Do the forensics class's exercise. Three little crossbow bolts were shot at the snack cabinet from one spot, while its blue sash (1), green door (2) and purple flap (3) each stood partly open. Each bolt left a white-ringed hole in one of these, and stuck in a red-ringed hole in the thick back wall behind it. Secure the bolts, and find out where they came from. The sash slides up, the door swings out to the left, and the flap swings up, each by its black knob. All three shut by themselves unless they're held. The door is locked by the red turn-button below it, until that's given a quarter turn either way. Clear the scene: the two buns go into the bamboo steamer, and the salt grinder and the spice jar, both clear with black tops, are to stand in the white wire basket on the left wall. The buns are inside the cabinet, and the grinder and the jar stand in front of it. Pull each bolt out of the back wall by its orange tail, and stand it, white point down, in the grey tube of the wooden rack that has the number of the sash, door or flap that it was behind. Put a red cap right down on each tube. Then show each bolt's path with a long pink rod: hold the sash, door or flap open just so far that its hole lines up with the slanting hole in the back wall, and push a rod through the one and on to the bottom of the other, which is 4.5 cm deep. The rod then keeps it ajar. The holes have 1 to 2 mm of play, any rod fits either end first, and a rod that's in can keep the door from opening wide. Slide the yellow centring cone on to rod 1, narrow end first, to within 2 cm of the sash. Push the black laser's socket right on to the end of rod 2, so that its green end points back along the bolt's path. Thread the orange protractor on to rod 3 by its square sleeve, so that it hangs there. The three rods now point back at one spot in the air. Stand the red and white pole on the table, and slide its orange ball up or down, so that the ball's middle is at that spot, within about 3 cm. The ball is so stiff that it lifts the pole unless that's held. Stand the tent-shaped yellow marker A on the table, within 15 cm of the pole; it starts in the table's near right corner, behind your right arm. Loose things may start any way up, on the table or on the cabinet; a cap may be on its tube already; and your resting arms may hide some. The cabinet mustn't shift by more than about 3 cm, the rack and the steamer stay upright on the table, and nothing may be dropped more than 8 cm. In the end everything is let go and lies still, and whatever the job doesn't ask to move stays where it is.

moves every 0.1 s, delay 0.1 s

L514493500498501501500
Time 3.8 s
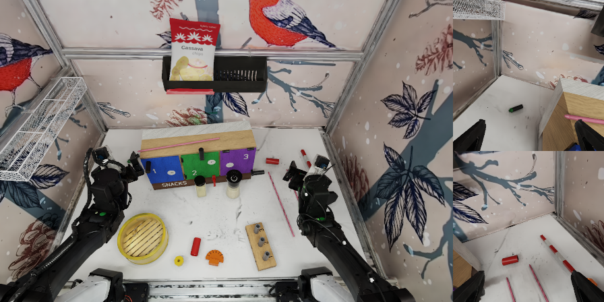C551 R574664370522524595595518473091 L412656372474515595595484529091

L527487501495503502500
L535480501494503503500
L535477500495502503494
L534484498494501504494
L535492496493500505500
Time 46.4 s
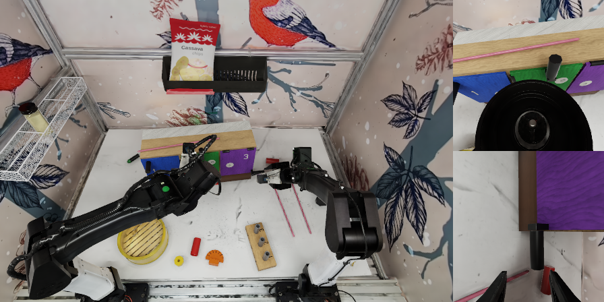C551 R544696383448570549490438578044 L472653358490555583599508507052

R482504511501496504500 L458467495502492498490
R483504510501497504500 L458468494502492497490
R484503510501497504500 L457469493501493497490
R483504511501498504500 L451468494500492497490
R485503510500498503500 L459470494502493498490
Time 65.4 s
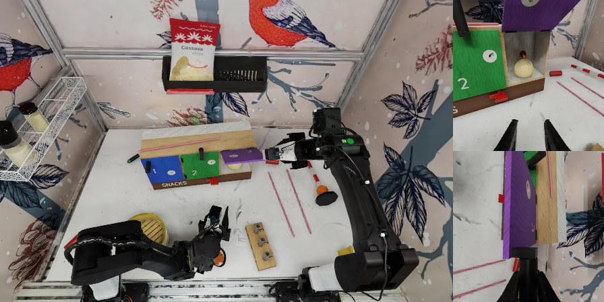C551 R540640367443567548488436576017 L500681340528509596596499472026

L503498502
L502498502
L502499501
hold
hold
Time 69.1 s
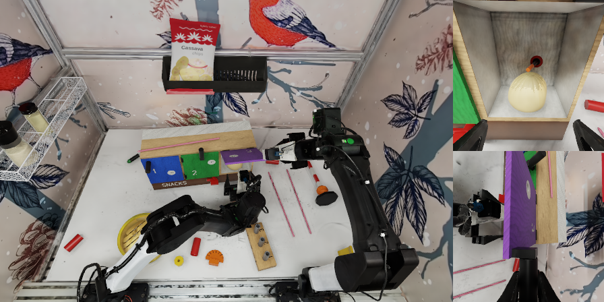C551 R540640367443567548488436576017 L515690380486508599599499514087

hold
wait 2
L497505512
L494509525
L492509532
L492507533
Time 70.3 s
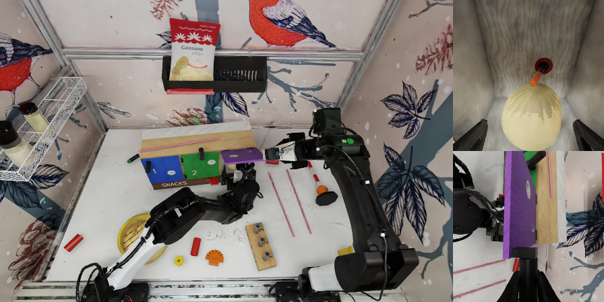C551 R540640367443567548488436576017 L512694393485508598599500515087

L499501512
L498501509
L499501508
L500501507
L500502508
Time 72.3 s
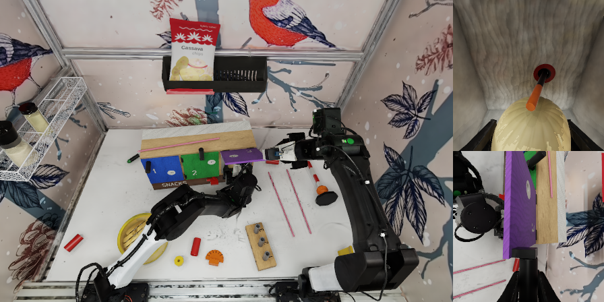C551 R540640367443567548488436576017 L512694400486508599599500514067

L500500500500500500492
L500500500500500500492
L500500500500500500492
L500500500500500500492
L500500500500500500495
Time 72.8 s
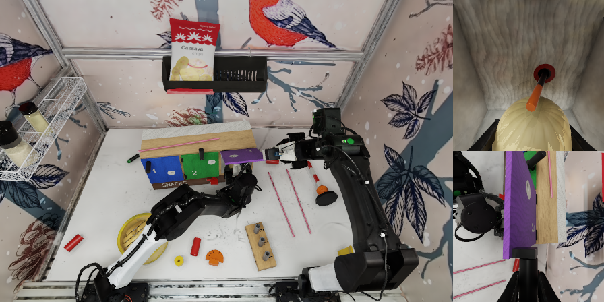C551 R540640367443567548488436576017 L512694400486508599599500514059

L500500500500500500495
L500500500500500500506
hold
hold
hold
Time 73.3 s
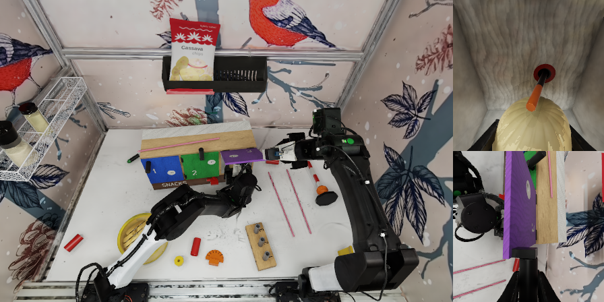C551 R540640367443567548488436576017 L512694400486508599599500514059

L500496495
L501493490
L503493481
L502494474
L504493467
L506494463
L507490461
L507488460
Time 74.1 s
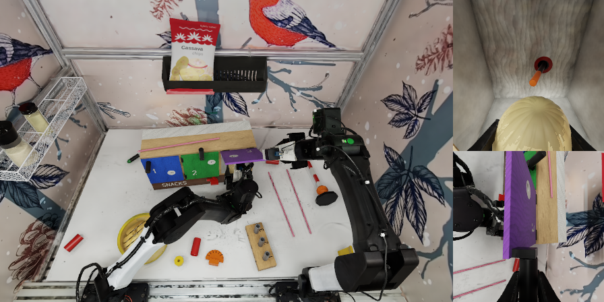C551 R540640367443567548488436576017 L512694392486508599599501514059

L506482456
L505477453500499498500
L502475460500499497500
L496471462498499495500
L489470462496499493500
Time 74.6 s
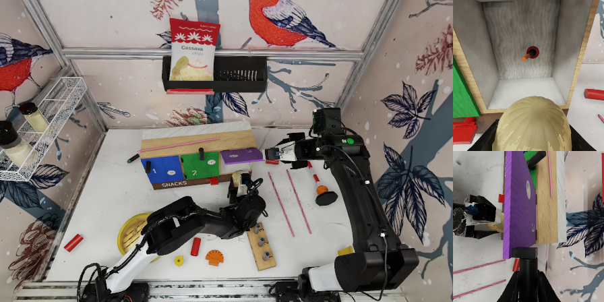C551 R540640367443567548488436576017 L516693376489510599599504510059

L485470457494499493500
L482473455492500493500
L479479454491501494500
L473486455489500495500
L478492469492500497500
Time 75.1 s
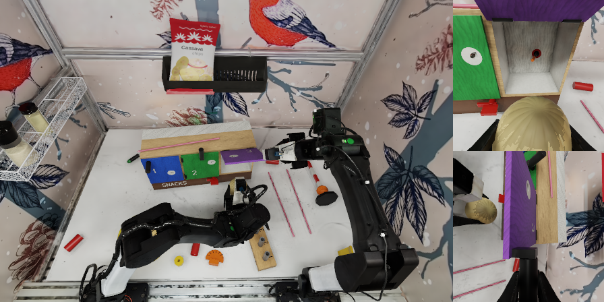C551 R540640367443567548488436576017 L511683360494521598600498507059

L474495471491499497500
L467497470490499497500
L461496465488499497500
L471492472492499496500
L469492475492497496500
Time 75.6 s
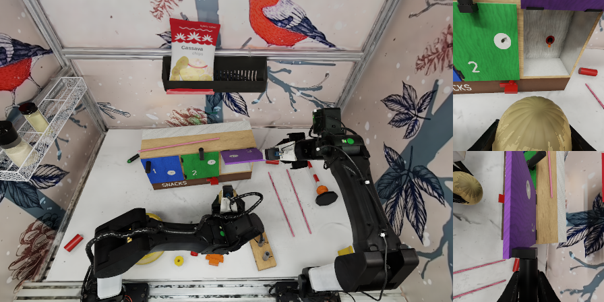C551 R540640367443567548488436576017 L503683351495532594600496507059

L464498474490496497500
L456500470488496498500
L465496476492497498500
L463496477492496498500
L460498478491495499500
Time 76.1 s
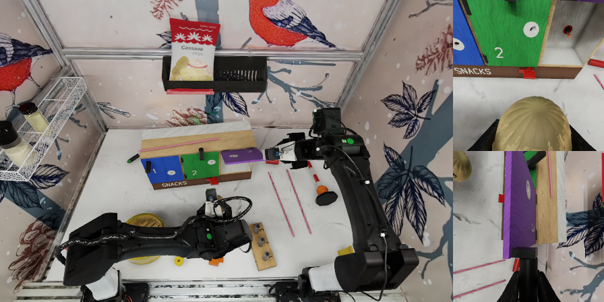C551 R540640367443567548488436576017 L492682343493544590599492511059

L452500474489494500500
L463497480493495500500
L461498480493495500500
L458501480492494501500
L449502478490493501500
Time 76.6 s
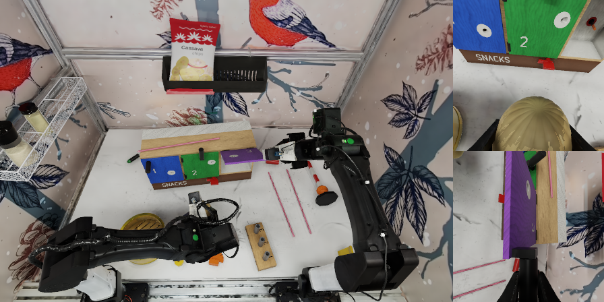C551 R540640367443567548488436576017 L480682336490553584598491518059

L460498483493494501500
L459499484492493501500
L456501483491492502500
L447503481490491503500
L456500485493492503500
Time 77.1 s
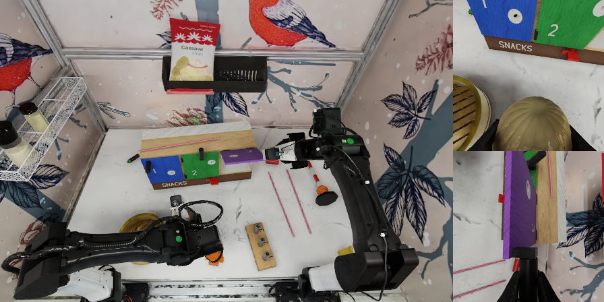C551 R540640367443567548488436576017 L468683330486563576596491525059

L455501485492492503500
L453502485491491503500
L445503483490489503500
L456501485492492503500
L456502485491492502500
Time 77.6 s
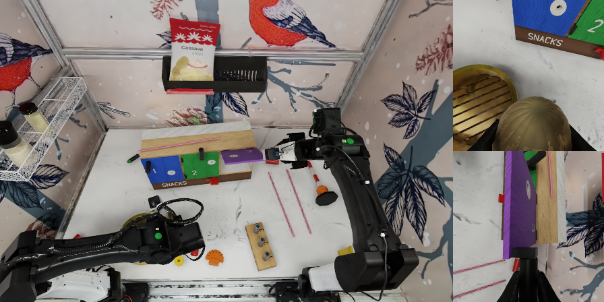C551 R540640367443567548488436576017 L453683326479571567593493536059

L454505484490492502500
L450505484490491502500
L457503484491493502500
L468509487492496504500
L475515489493498505500
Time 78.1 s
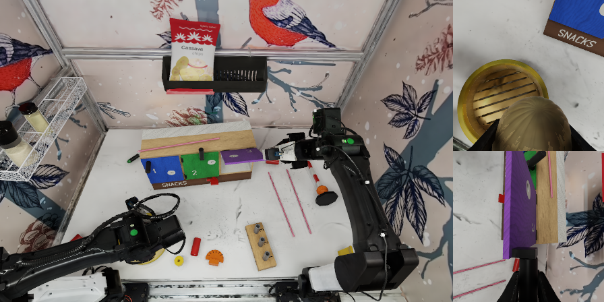C551 R540640367443567548488436576017 L440684323475578557587493548059

L479518490495499505500
L483515492497499503500
L487510495
L489508497499500501500
L490507497
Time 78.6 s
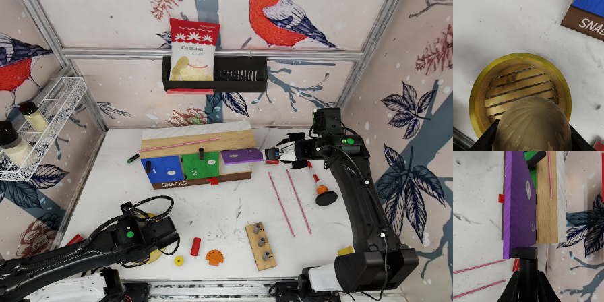C551 R540640367443567548488436576017 L435690320472581552586497551059

L490507497499500502500
L490508497
L490506497499500502500
L491503497
L493500498
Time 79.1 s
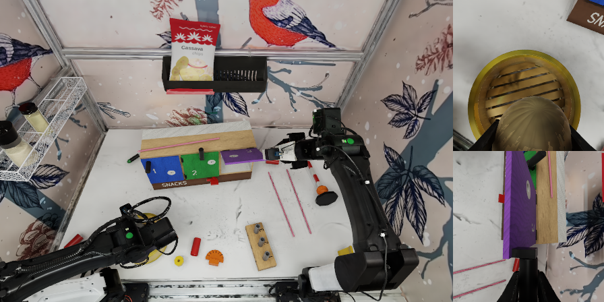C551 R540640367443567548488436576017 L433693320472582550586498551059

L493500498
L492500498
L492500497
L493499498
L494499498
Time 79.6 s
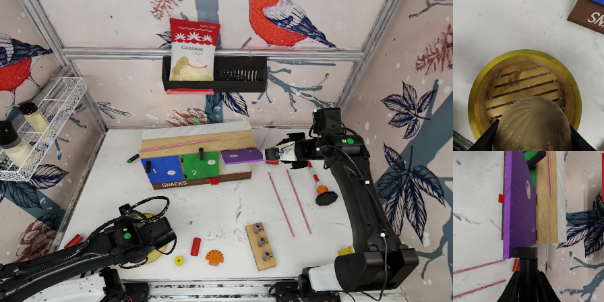C551 R540640367443567548488436576017 L433693319473582550586497551059

L495499499
L496500499
L497499500
L498499501
L499499501
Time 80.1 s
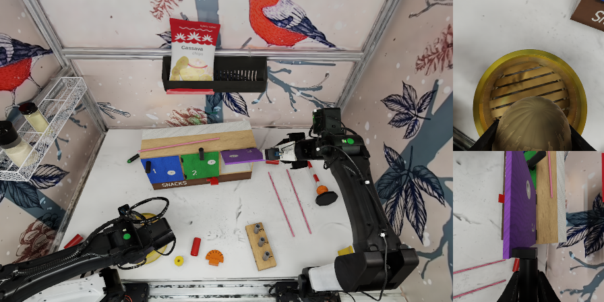C551 R540640367443567548488436576017 L432694319472582549586499551059

hold
hold
hold
hold
L501509500
L502516500
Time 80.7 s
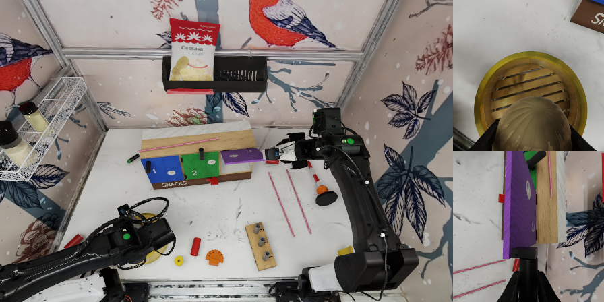C551 R540640367443567548488436576017 L431693319471582550586500551059

L503516501
L506514503
L508512505502499496500
L507512504502499497500
L507511504501499497500
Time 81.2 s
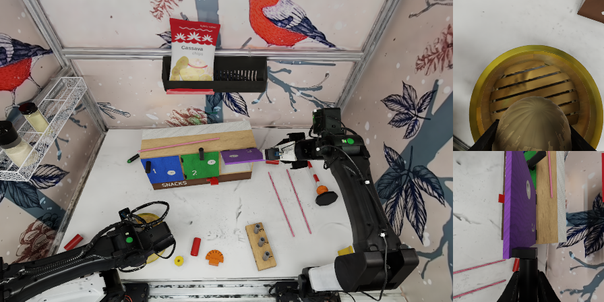C551 R540640367443567548488436576017 L430699318470582550586501551059

L507508504501499497500
L507508503502499497500
L506509503501500497500
L505510502
L506507503501499497500
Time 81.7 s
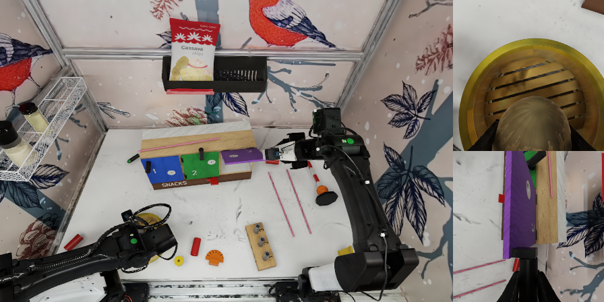C551 R540640367443567548488436576017 L430703319469581549586502551059

L506504503501499497500
L506503503
L505502502
L505502502
L504502501
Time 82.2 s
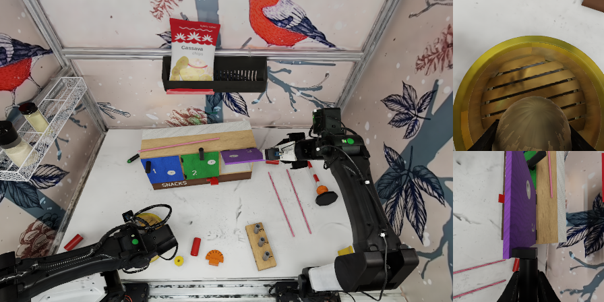C551 R540640367443567548488436576017 L431704319470581550586501551059

L504502501
L503501500
L502501500
hold
hold
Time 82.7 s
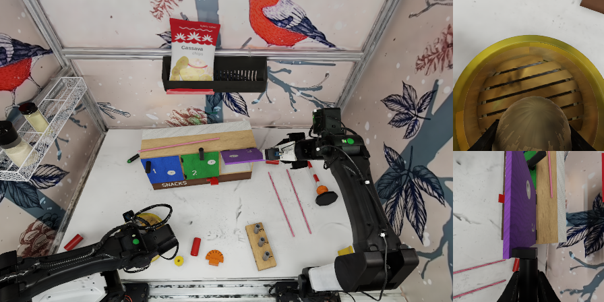C551 R540640367443567548488436576017 L432704319471581550586499551058

hold
hold
hold
L500500499499501500530
L500500499499501500530
L500500499499501500517
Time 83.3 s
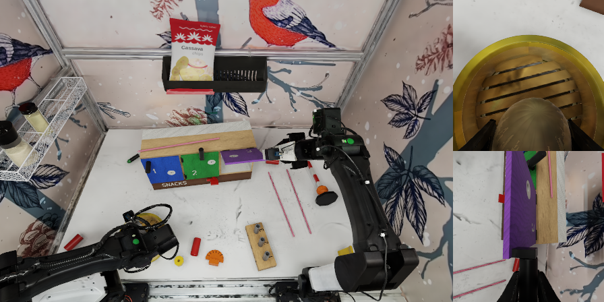C551 R540640367443567548488436576017 L432704319471582550586499552078

hold
hold
hold
hold
hold
